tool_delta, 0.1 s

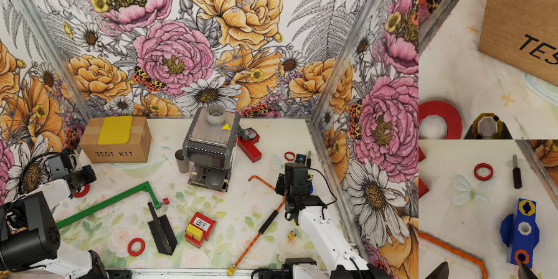R 296 754 423, 29 67 68, 94 -4 -35, 62. L -487 802 489, -13 74 66, 91 -17 37, 22. Camera 883, 0 77 64, 100 1 0

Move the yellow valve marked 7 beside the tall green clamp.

R482519498487511513501 L487505474506494484478
